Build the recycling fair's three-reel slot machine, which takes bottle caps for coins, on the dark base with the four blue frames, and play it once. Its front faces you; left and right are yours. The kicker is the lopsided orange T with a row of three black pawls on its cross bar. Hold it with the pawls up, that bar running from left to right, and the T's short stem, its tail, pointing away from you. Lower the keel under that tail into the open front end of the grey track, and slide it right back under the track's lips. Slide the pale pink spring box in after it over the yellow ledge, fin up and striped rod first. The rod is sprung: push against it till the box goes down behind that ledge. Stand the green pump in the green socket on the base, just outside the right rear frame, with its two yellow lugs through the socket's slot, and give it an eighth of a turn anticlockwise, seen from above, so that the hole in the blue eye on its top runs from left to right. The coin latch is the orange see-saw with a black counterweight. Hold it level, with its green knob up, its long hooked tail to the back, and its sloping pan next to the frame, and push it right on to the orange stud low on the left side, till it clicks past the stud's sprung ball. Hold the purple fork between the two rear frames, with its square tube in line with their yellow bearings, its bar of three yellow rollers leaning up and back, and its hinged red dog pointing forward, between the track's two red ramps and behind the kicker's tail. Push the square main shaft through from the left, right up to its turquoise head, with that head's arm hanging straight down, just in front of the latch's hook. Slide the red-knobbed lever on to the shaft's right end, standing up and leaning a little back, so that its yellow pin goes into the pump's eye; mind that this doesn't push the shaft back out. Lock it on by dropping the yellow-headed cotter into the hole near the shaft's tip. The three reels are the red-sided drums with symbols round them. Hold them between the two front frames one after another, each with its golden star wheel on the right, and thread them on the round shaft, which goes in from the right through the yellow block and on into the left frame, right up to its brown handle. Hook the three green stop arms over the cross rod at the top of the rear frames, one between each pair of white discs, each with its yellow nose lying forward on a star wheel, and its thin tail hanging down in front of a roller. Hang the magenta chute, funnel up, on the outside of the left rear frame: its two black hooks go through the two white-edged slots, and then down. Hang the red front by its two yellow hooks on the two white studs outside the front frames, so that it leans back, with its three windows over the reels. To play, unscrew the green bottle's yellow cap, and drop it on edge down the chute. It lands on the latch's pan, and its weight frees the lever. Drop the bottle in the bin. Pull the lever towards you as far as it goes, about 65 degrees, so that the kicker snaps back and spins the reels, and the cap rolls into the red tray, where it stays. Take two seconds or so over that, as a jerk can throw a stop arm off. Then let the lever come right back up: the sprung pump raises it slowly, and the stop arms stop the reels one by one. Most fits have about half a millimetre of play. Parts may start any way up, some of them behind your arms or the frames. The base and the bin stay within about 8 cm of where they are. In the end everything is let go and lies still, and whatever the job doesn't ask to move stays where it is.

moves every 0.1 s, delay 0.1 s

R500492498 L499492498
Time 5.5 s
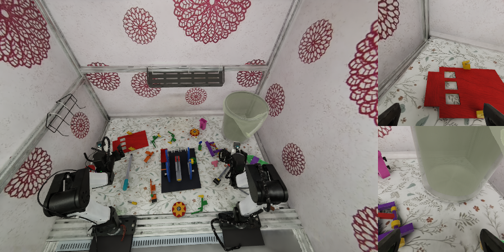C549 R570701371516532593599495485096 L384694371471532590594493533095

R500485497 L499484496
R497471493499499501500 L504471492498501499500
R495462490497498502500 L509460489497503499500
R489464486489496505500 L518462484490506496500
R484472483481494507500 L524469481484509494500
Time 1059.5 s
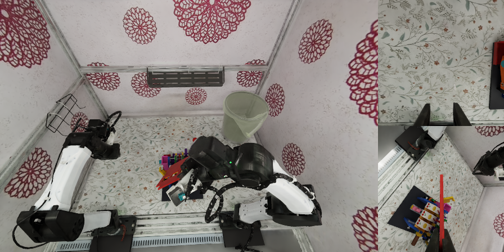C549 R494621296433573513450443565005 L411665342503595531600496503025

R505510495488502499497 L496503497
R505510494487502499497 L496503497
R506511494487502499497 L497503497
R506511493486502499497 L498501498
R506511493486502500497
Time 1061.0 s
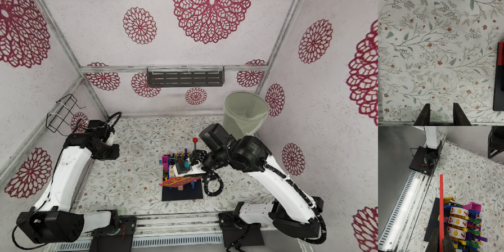C549 R499629301428569492471482594005 L410666341500595531600499503025

R500521500469504509497
R500524504468503510497
R500526506468503510497
R500529509469503511497
R499530510470503511497
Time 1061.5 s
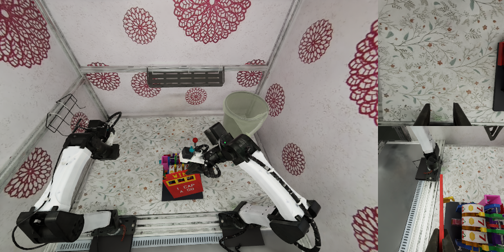C549 R500640308422560481484511598005 L410666341500595531600499504025

R498527508473501510497
R498521506477501509497
R498515502481499509497
R499512500484499508497
R499511501486498507497
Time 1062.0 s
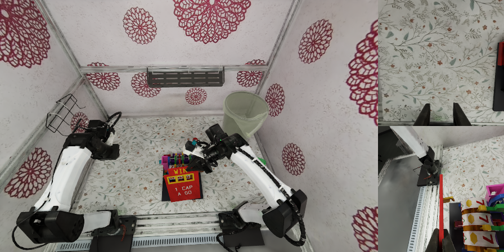C549 R500651316418551475490530595005 L410666341500595531600499504025

R499511501488497505497
R499510500489497505497
R500506495489497505497
R500503493490497505497
R500503492490497505497
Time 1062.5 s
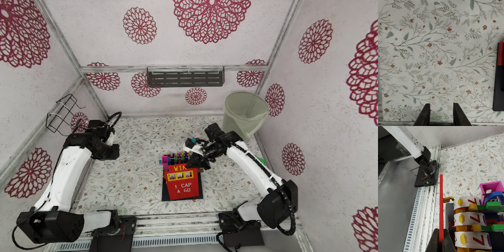C549 R499656322417550474490532594005 L410666341500595531600499504025

R500504493490498504497
R500504494490498504497
R501504494490498504497
R501504494489498504497
R501502493489498504497
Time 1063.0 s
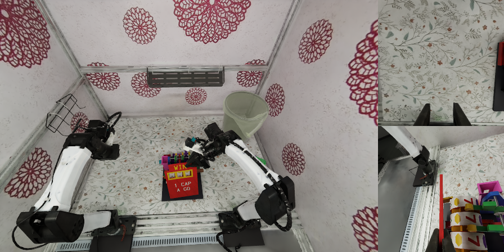C549 R499657324417549473489533594005 L410666341500595531600499504025

R502502492490499503497
R502501491491499503497
R502500490491499502497
R502500491491499502497
R502500491491499502497
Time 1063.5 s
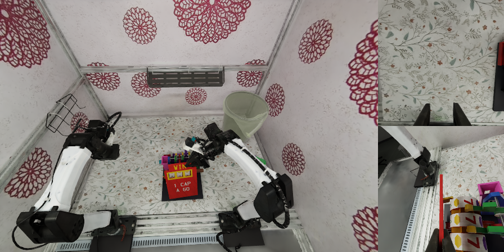C549 R499658324417547472488534593005 L410666341500595531600499504025

R502500491492499502497
R501500490493499502497
R500499491494499502497
R500500493495500501497
R500500496
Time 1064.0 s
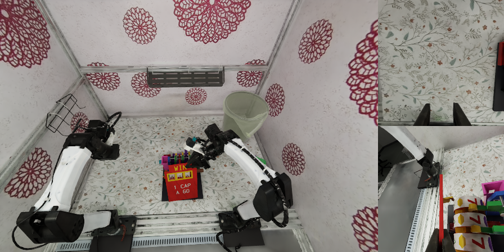C549 R499658323416545469487538591005 L410666341500595531600499504025

R500500498
hold
hold
hold
R500498499500500499497
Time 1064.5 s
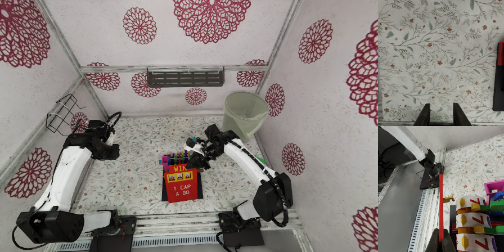C549 R499658322416544468486540591005 L410666341500595531600499504025

R499496499500499499497
R500498502
R500500505
R500500507
R499503508
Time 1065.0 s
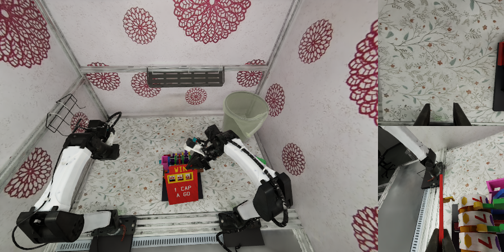C549 R500658321416544467487543589005 L410666341500595531600499504025

R498504508
R497504508503501500497
R496504507503501500497
R497505508503503500497
R499505508502504499497
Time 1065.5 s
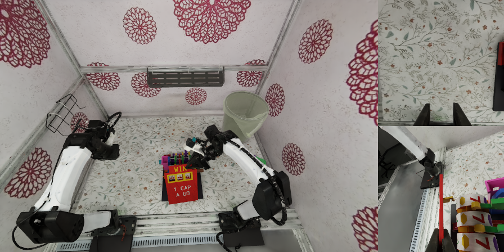C549 R499659322416544467487543590005 L410666341500595531600499504025

R500504508503505499497
R500502507504504500497
R500504507504505499497
R501506508504505499497
R501508508504505499497
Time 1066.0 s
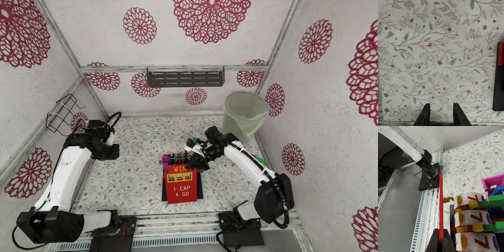C549 R499661323415543471492544589005 L410666341500595531600499504025

R500509509505503499497
R500510509505502499497
R500510509505502499497
R500511507505502498497
R499511506505501498497
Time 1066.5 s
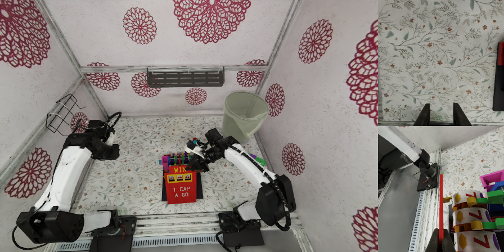C549 R499664323414543472493545589005 L410666341500595531600499504025

R499509506505501499497
R500508506506501499497
R500508507506501499497
R499506506507500499497
R499506506506500499497
